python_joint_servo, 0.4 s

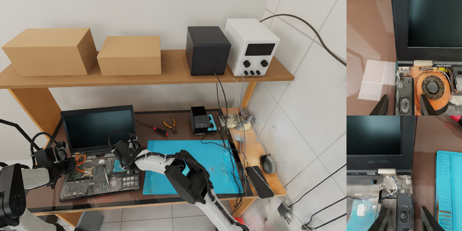R joints 55 137 104 -26 29 39, 392 105 32, 65 9 -75, 14 -99 0, 41. L joints 22 93 33 13 10 10, 355 422 32, 68 9 -73, 14 -99 1, 41. Camera -102 -63 822, 70 -2 -71, -2 -100 2
right.servo_j([0.957, 2.393, 1.810, -0.449, 0.502, 0.673])
right.gripper.move(0.041)
left.servo_j([0.380, 1.626, 0.575, 0.224, 0.169, 0.171])
left.gripper.move(0.041)

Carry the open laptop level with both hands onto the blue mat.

right.servo_j([0.956, 2.394, 1.807, -0.450, 0.497, 0.669])
right.gripper.move(0.011)
left.servo_j([0.376, 1.632, 0.571, 0.195, 0.157, 0.171])
left.gripper.move(0.011)
